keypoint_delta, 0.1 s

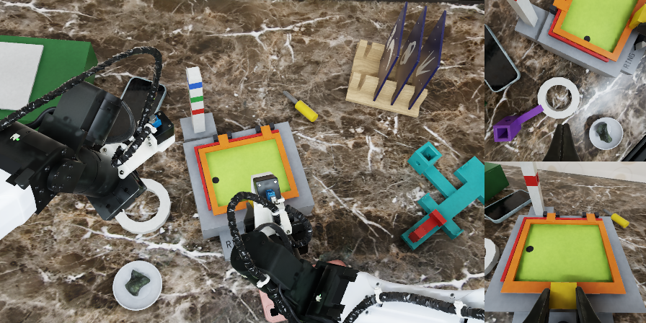R 54 766 257, -20 51 84, 97 -1 24, 26. L -138 706 270, 28 93 23, 62 1 -78, 0. Camera 850, 3 92 40, 100 -4 0

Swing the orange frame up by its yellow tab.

R496452517505512493496513491 L500500500500500500500500500
